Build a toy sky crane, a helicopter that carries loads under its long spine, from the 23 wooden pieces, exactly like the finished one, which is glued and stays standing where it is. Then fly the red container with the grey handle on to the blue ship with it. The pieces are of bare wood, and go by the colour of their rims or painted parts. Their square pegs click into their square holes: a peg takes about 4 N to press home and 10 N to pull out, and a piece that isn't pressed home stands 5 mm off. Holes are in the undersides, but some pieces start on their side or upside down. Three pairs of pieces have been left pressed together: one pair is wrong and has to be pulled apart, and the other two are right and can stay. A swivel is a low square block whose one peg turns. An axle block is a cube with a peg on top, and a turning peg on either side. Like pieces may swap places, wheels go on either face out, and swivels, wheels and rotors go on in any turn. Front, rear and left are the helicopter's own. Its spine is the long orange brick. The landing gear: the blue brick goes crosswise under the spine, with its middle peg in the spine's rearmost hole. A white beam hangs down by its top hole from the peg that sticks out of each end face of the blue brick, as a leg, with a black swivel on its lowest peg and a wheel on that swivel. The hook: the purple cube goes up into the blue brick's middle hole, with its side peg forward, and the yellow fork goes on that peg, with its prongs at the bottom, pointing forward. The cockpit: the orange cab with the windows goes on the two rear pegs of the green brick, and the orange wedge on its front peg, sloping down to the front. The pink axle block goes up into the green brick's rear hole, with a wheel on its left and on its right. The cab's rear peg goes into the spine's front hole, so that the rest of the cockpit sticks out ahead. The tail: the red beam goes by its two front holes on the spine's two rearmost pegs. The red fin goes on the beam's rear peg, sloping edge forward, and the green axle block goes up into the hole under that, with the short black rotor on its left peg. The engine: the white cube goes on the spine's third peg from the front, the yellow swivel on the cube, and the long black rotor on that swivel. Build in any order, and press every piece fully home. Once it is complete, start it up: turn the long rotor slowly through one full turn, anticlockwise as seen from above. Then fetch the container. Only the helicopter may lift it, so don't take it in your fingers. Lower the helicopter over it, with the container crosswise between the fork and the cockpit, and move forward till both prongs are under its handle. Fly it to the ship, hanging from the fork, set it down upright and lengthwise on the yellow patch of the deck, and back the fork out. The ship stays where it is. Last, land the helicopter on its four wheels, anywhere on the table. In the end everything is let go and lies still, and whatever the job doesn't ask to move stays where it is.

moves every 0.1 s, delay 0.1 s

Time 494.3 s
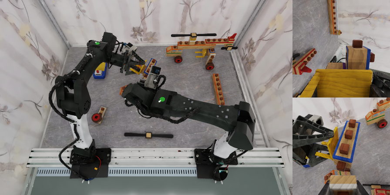C563 R496658350496546589593533487031 L493662374594531487531405497065

hold
R500500502
R500501505
R500501506
R499501506499501501490
R498502506
R497503506
R498507506
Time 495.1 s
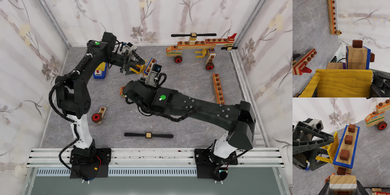C563 R497656352496545589593535486031 L493662374594531487531405497065

R497509504
R495509502
R495509501497499499490
R495509500497499499490
R495509500497499499490
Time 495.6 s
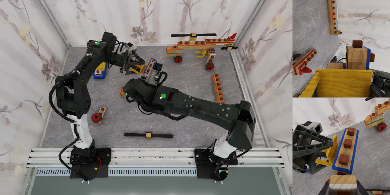C563 R497656354497545589593535485031 L493662374594531487531405497065

R497509500497499499490
R497509499497499499490
R498507499
R499504499
hold
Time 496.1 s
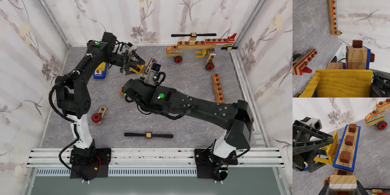C563 R496658354497547588593533486031 L493663374594532487532405497065

hold
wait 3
R501500501501500501490
hold
hold
hold
